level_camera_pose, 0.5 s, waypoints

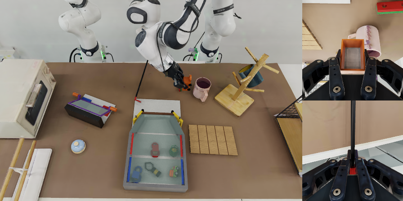R -4 846 938, -7 99 -15, -98 -4 20, 9. L 182 744 631, 64 76 -4, 4 2 100, 43. Camera 886, 1 82 58, 100 -1 0
R499712484493599485402496520009 L546686408564576496504502600043

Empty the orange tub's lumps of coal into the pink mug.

R499712484493599485402496520000 L531699400564576496506501600003
